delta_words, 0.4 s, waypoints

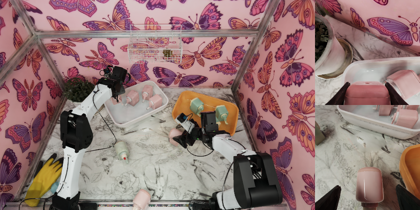R 104 768 461, -66 61 44, 56 0 83, 87. L -256 720 703, -31 72 62, 89 0 45, 56. Camera 879, -1 77 64, 100 1 0

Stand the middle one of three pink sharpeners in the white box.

R left 19 down 52 away 15 tipnear 1 open 1 L left 2 down 78 away 10 ccw 1 close 41
